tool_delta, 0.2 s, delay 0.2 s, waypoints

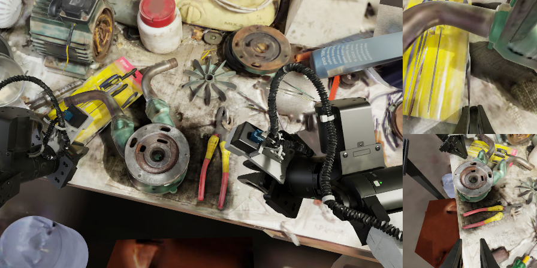R 71 625 190, -66 70 27, 40 2 92, 21. L -238 792 288, 43 76 48, 74 0 -67, 10. Camera 806, 0 93 38, 100 0 0

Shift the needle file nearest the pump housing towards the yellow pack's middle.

R500500500499499500501 L511498504501500499499
